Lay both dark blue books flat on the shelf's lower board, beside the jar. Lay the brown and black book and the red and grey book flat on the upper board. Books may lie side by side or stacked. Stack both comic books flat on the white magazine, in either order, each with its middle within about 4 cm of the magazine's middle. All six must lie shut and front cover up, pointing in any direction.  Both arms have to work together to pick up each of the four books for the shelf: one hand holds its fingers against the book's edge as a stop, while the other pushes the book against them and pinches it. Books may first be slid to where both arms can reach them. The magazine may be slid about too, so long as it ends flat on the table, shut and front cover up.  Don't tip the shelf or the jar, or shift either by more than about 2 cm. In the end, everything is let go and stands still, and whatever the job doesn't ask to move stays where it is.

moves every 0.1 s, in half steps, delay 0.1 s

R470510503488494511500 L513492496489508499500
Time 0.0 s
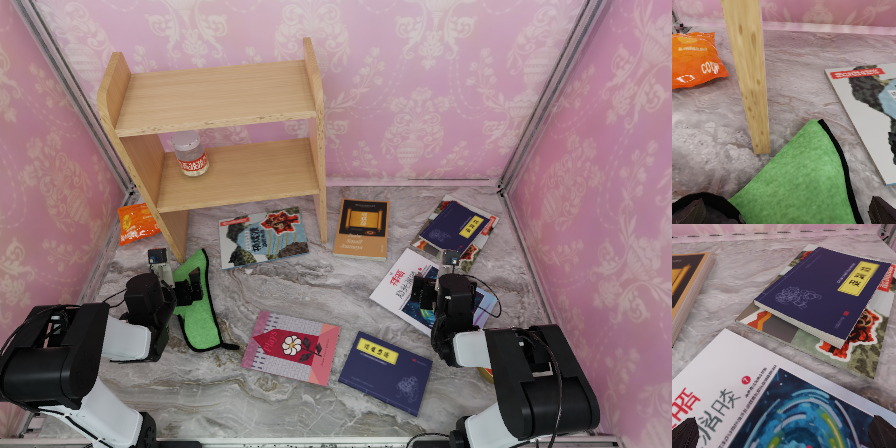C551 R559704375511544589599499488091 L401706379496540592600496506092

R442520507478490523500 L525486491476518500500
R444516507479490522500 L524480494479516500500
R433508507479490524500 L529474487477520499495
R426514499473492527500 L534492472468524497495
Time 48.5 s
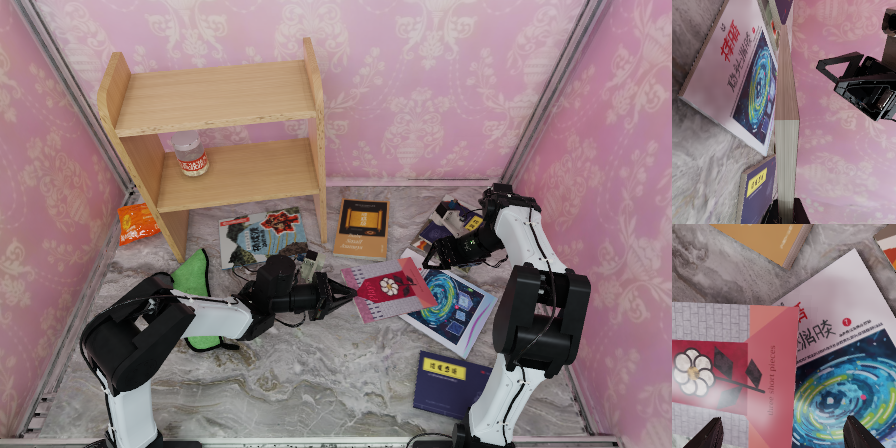C551 R554689372450585517582541539064 L508690355594525523524403505008

R574488441512486468490 L456478469494476511493
R578498435510484467495 L449488465489474515493
R560502454506488473500 L460508477489478515493
R559506452504488472490 L456506481489474515493
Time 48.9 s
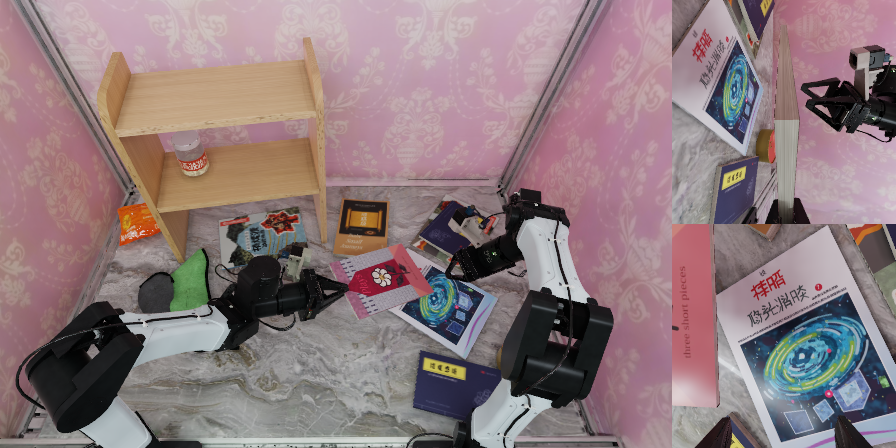C551 R564684364460589522584527546054 L503677351592523532523403504008

R562510449504486469490 L449508479489470515493
R574512436506486465495 L439506471488466516493
R579512432508486461490 L433500474488462516493
R576516432508484458490 L430506479488458519493
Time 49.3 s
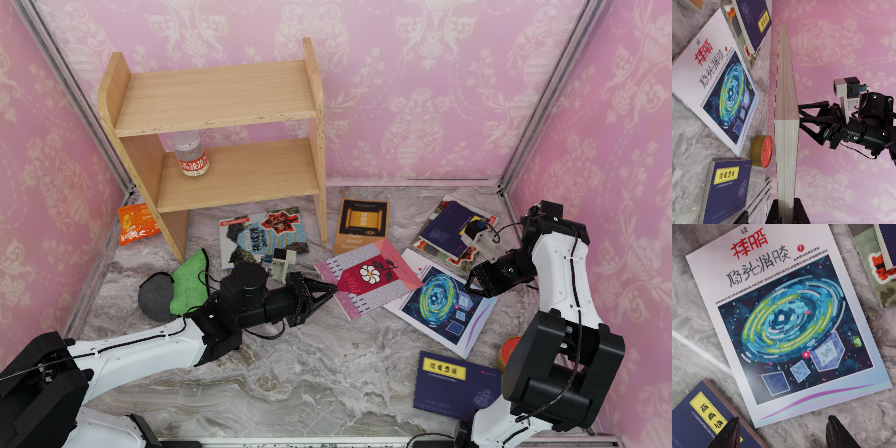C551 R572684355470592524584514552043 L496670346588523541523403505008

R574522436506482459494 L427524485485456522493
R574528436505482458489 L432524491485454525493
R574530436502482458490 L438516497485454525493
R570532434501482456495 L443500503488452522493
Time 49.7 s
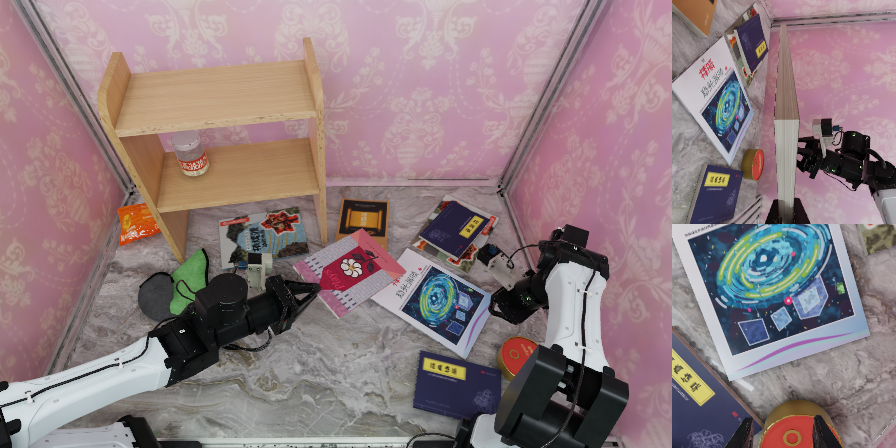C551 R582687341485595526581496558025 L487662341578526556525404511008

R566534433497482457490 L447474504492454518493
R560538432492484459490 L446454503498456513493
R559542431491484460494 L445448501499458511493
R546530453492488470500 L455478503498466513493
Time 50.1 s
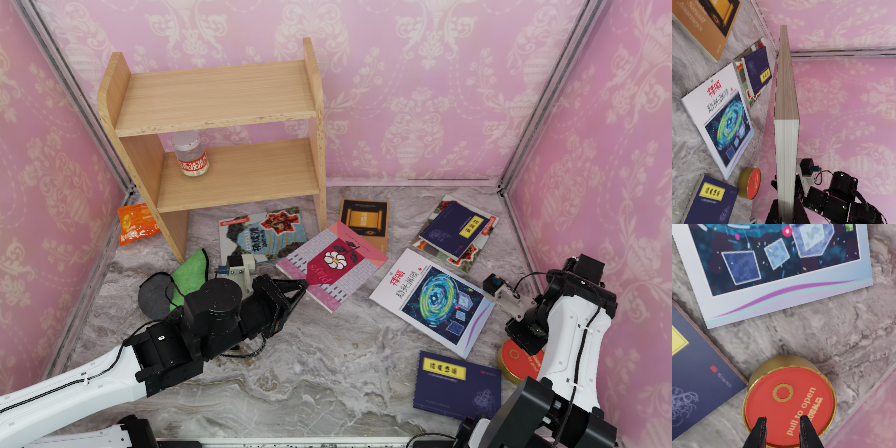C551 R588692331498597526576485563016 L483652339569527567524404514008

R539532451489490473493 L456482505497468511493
R535538447487490474493 L453482505497468511493
R532550428484492474500 L450464499498468510493
R527538443487494480500 L457470501501472507493
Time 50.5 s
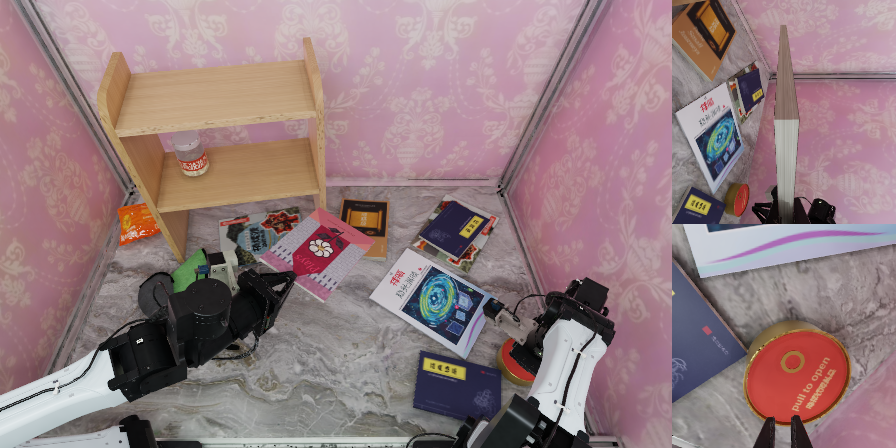C551 R592697322508597522570479568007 L478644338561526575523404515008

R517540450484494485493 L453468505501472504493
R508546452483494491493 L449474506500470508493
R496562439479498495500 L447468504500468508493
R497550446480498496500 L455472503500472506493
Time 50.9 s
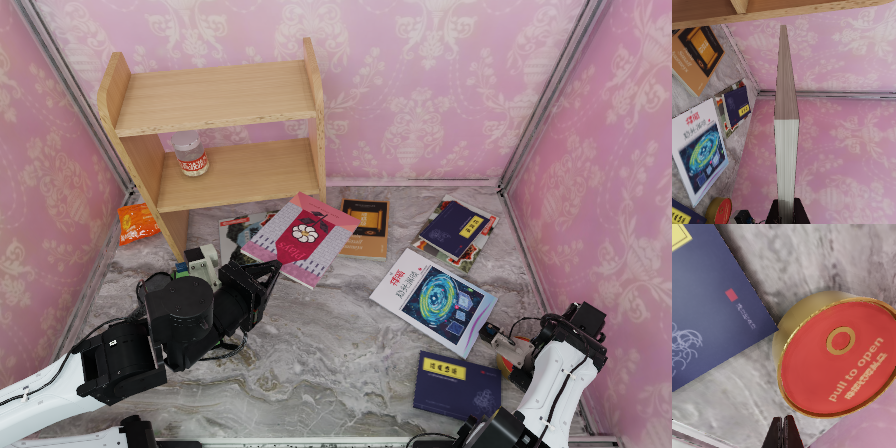C551 R591706312511598515567481572000 L472632337554521582517402514008

R491540457481500503500 L449470509501470504493
R486536464480502510500 L440470514500466506493
R478540461475504517500 L438462515500464506493
R487522477484504512500 L436458528501456507493
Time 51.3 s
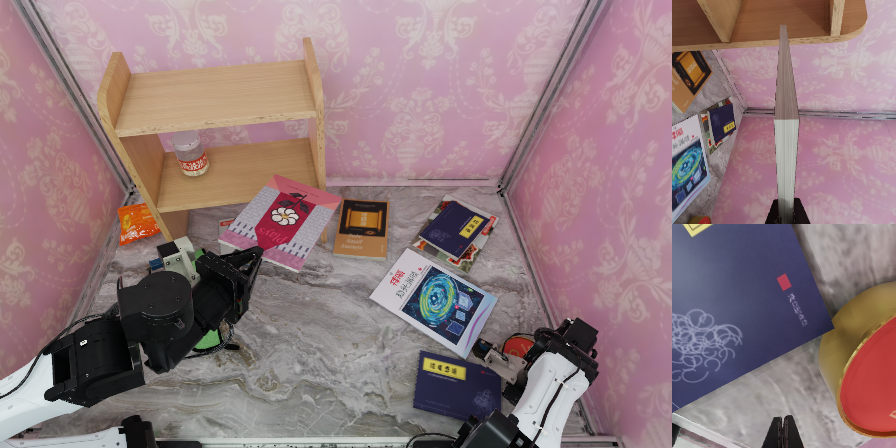C551 R589710308509599511567486573000 L466623337546517587512401512008

R498502491493504504500 L436464539499448511493
R506494497 L454492539496456517493
R506494497 L454498536495456515493
R504496496 L447494534496456514493
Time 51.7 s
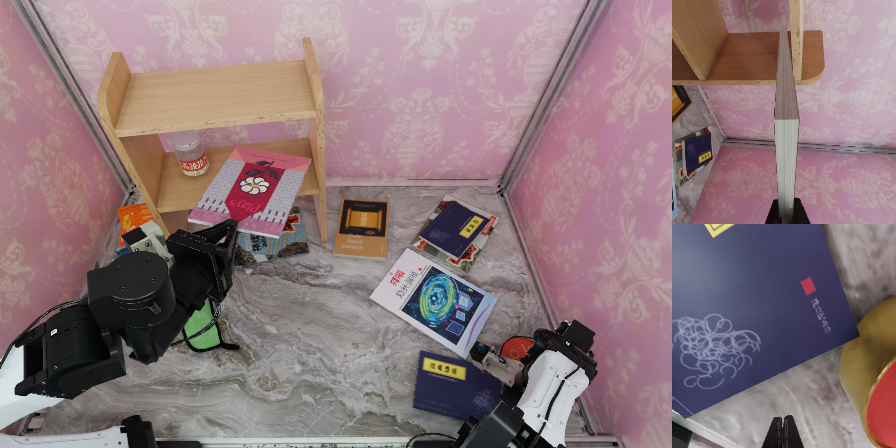C551 R588712306506600508567490573000 L459611340532512594506401510008

R504496496 L445482531497458511493
R504496496 L443470535500456508493
R504496496 L447468540498456507493
R506496497 L463488536497464511493
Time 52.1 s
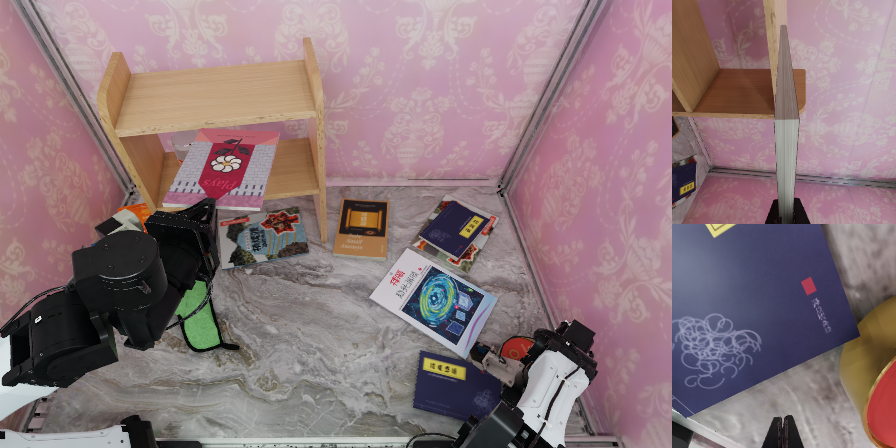C551 R587712306506600508567490573000 L452602344516508598501400508008

R504498499 L483502556494474511493
R503500497 L499514574492484512493
R502502496 L510512588494490511493
L517518593494500511493
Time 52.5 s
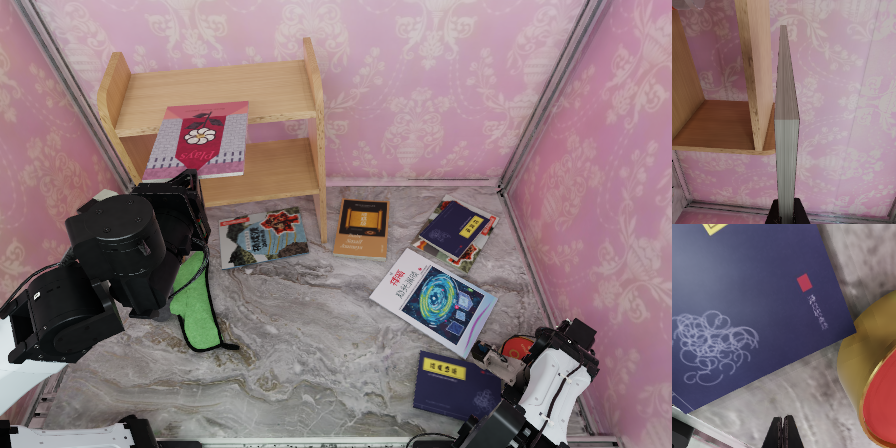C551 R588711306506600506568491573000 L446595353501507600497400507008

L516518596495508510493
L512518600497510508493
L515518573497510508493
L513520571497510508493
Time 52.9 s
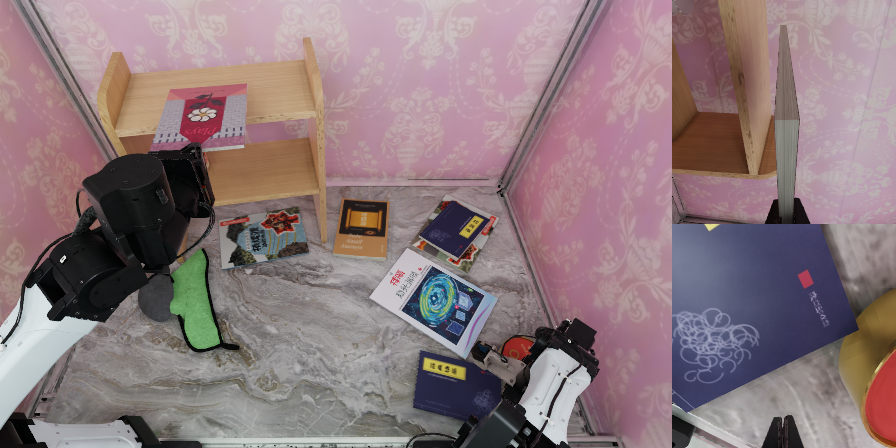C551 R588711306506600506568491573000 L444596365501507600497400507008

L503522578497508508493
L491522594497504508493
L495524578497502508493
L499526576497502508493
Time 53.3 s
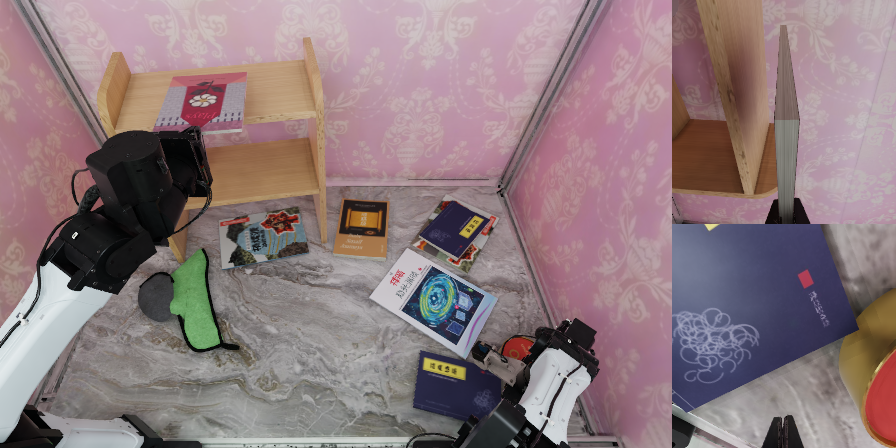C551 R588711306506600506568491573000 L441596376503507600497400507008

L497526581497502508493
L489524596498500507493
L489526580497498506493
L493528579497498506493
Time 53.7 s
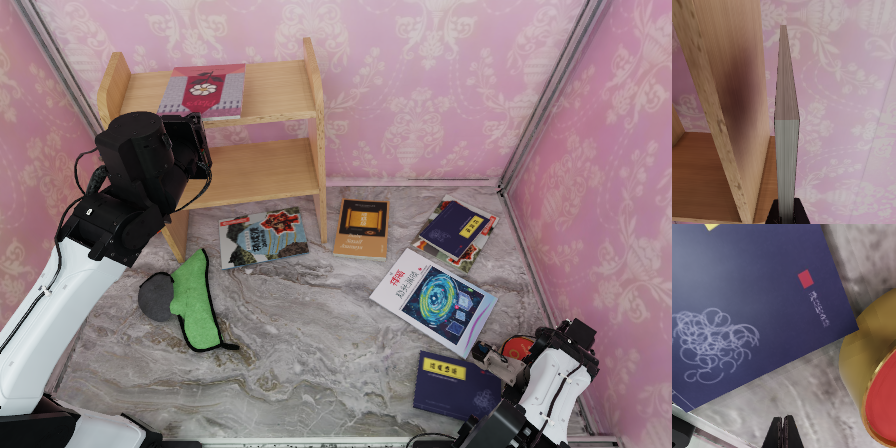C551 R588711306506600506568491573000 L439598387503507600498400507008

L494526583497500506493
L487520593
L483532588496494504493
L485542576491494505493
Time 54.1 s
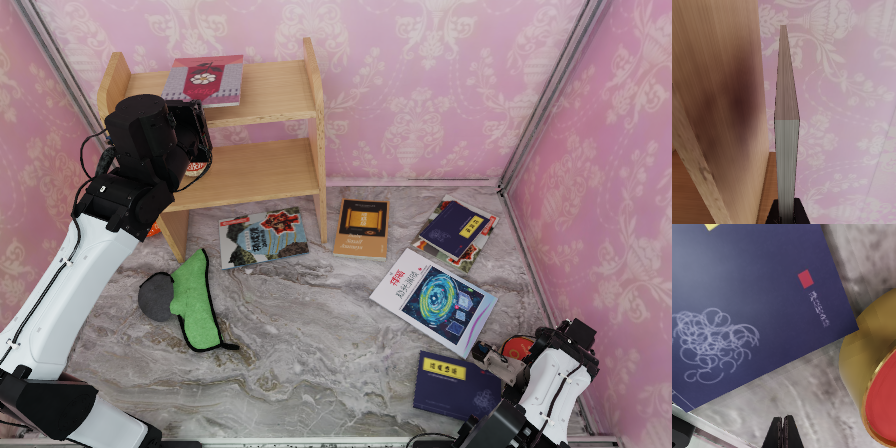C551 R588711306506600506568491573000 L436599399502507600497400507008

L493566552480496507493
L494584535470496508493
L495580524460498515522
L498572521451500520522
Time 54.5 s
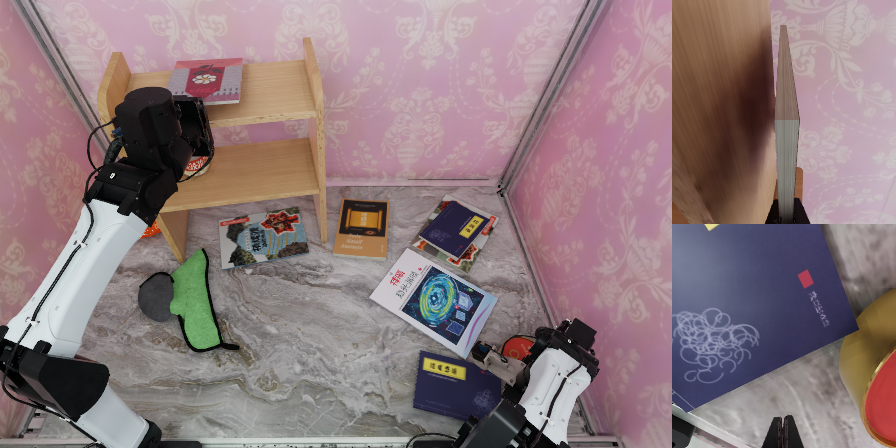C551 R588711306506600506568491573000 L435603403501512599499401512010

L499556520459502535520
L501566516462506550500
L505588514464508562505
L510588518467510568500
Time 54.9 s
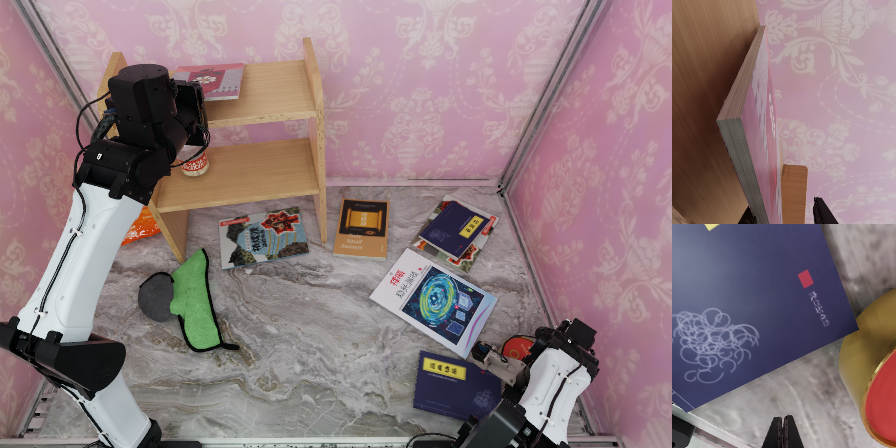C551 R588711306506600506568491573000 L435598404502518598509402518032

L512588519467510568505
L509582519470510568500
L509582516468510566505
L509584513468510566500
